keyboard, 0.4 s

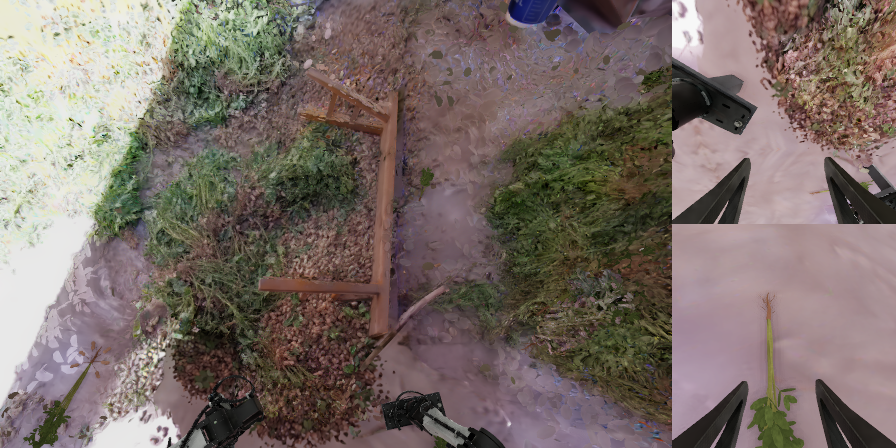R 341 1466 -250, -32 71 -62, -91 -3 42, 70. L -296 1262 -57, -1 100 -1, 70 1 71, 75. Camera 1520, 0 89 45, 100 0 0

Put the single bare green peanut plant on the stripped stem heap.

R> d2 f11 s2 q1 x1 L> x1
